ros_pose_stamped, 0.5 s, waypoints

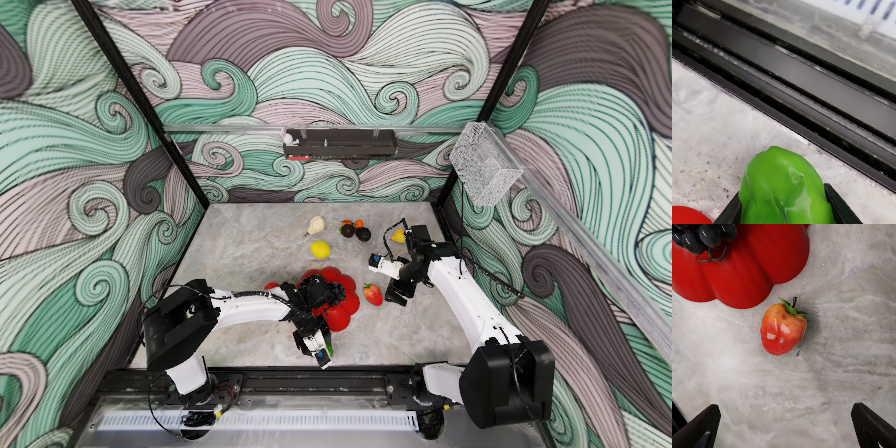R 254 -238 138, 15 26 -95, 90 -43 3, 93. L 99 -20 24, -41 -38 -83, -52 85 -13, 50. Camera -58 -62 799, 65 0 -76, 0 -100 0
right_pose: {position: {x: 0.2536, y: -0.2380, z: 0.1377}, orientation: {x: -0.834, y: -0.530, z: -0.134, w: 0.070}}
right_gripper: {position: 0.0930}
left_pose: {position: {x: 0.0993, y: -0.0199, z: 0.0242}, orientation: {x: 0.241, y: -0.926, z: 0.138, w: 0.255}}
left_gripper: {position: 0.0497}

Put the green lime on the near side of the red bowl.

right_pose: {position: {x: 0.2536, y: -0.2379, z: 0.1378}, orientation: {x: -0.834, y: -0.530, z: -0.134, w: 0.070}}
right_gripper: {position: 0.0933}
left_pose: {position: {x: 0.1006, y: -0.0198, z: 0.0240}, orientation: {x: 0.241, y: -0.927, z: 0.137, w: 0.252}}
left_gripper: {position: 0.0762}
